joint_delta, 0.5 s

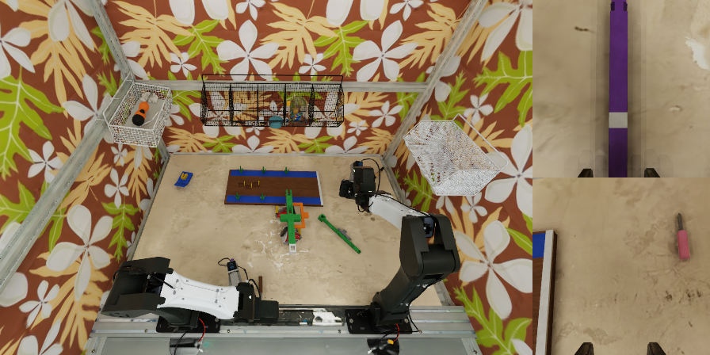R joints 4 100 62 -4 4 11, 474 -281 101, 73 -3 -68, -11 -99 -8, 32. L joints -90 79 35 -56 -29 -110, 79 151 30, 47 14 -87, 29 -96 1, 32. Camera -109 64 874, 63 0 -78, 0 -100 1

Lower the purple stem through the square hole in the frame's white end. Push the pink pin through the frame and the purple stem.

R435606477719477438499 L500500500500500500501
